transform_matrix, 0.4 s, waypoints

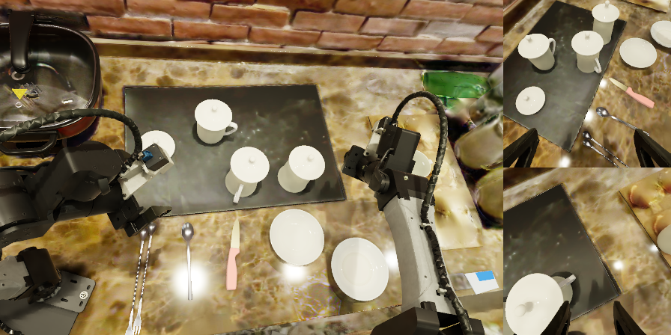R 445 -271 190, 62 2 -78, -5 -100 -6, 43. L 198 130 259, 55 -50 -67, -67 -74 0, 92. Camera 1 14 862, 45 -7 -89, 25 -95 20
right matrix: 0.781 -0.045 0.623 0.445 -0.076 -0.997 0.022 -0.271 0.620 -0.065 -0.782 0.190; gripper: 0.043
left matrix: 0.501 -0.670 0.548 0.198 -0.449 -0.742 -0.497 0.130 0.740 0.003 -0.673 0.259; gripper: 0.092

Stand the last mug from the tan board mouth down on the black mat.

right matrix: 0.658 -0.518 0.546 0.498 -0.466 -0.850 -0.245 -0.433 0.591 -0.093 -0.801 0.179; gripper: 0.042
left matrix: 0.501 -0.669 0.548 0.198 -0.448 -0.743 -0.498 0.130 0.740 0.004 -0.672 0.259; gripper: 0.093
